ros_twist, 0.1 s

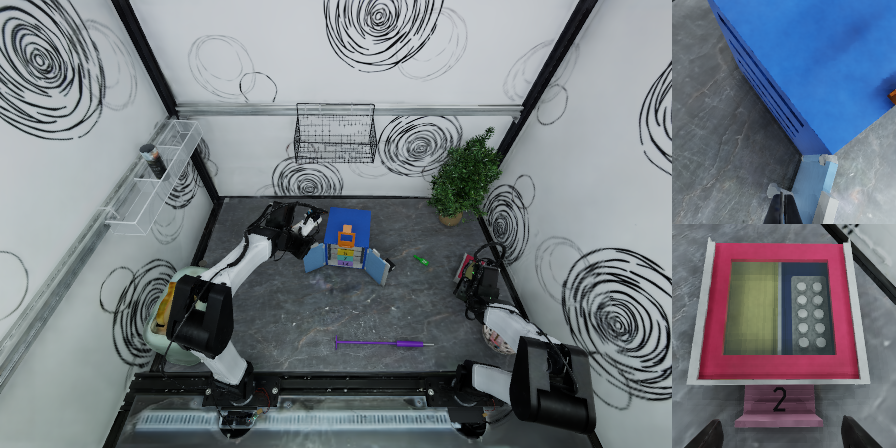R 284 -407 51, 55 -37 -75, -56 -83 0, 70. L 404 134 149, 45 -41 -80, -67 -75 1, 0. Camera -126 52 888, 64 0 -77, 0 -100 1

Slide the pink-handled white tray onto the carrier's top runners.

right_twist: {linear: {x: -0.003, y: 0.001, z: 0.004}, angular: {x: 0.00, y: 0.00, z: 0.00}}
right_gripper: {position: 0.070}
left_twist: {linear: {x: 0.000, y: 0.000, z: 0.000}, angular: {x: 0.00, y: 0.00, z: 0.00}}
left_gripper: {position: 0.000}
